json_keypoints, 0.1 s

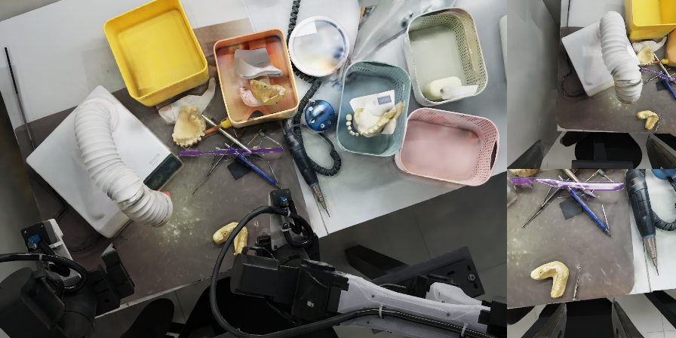R 201 -2 111, 40 2 -92, -17 -98 -10, 40. L 268 274 306, 47 -1 -88, 3 -100 2, 92. Camera 270 16 1163, 5 -2 -100, -34 -94 0
{"right": {"points": [153.9, -4.3, 221.6, 206.5, 27.5, 114.3, 196.4, -31.0, 108.6]}, "left": {"points": [211.3, 275.1, 411.3, 269.8, 218.4, 307.0, 266.7, 330.1, 304.4]}}

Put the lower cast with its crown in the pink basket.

{"right": {"points": [146.3, 29.1, 204.5, 203.6, 61.8, 100.0, 188.8, 5.4, 91.0]}}
